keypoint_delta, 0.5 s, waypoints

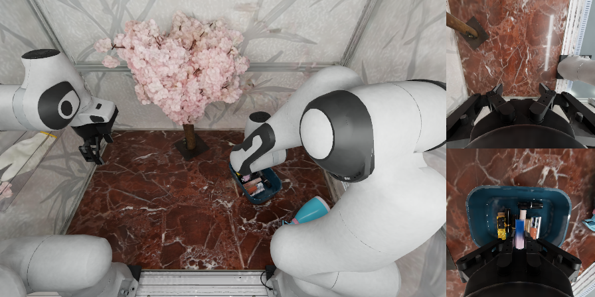R 112 787 518, 0 100 0, 51 0 -86, 18. L -389 544 449, -2 100 1, 2 1 -100, 85. Camera 872, -1 76 65, 100 1 0

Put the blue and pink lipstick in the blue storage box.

R502526505510499485491499516
